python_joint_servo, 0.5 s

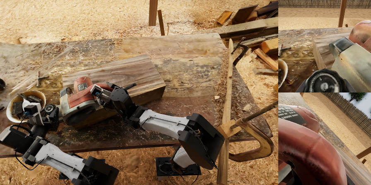R joints 53 85 47 24 15 -29, 311 107 226, 77 59 -23, 61 -60 52, 59. L joints 67 40 25 -18 68 30, 217 340 211, 98 -7 -20, -7 -100 -1, 50. Camera -101 -49 826, 54 -1 -84, -3 -100 -1
right.servo_j([0.922, 1.475, 0.825, 0.411, 0.262, -0.511])
right.gripper.move(0.059)
left.servo_j([1.166, 0.699, 0.444, -0.308, 1.183, 0.528])
left.gripper.move(0.050)

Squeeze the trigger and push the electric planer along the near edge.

right.servo_j([0.980, 1.530, 0.855, 0.390, 0.217, -0.520])
right.gripper.move(0.053)
left.servo_j([1.252, 0.761, 0.501, -0.344, 1.085, 0.603])
left.gripper.move(0.008)
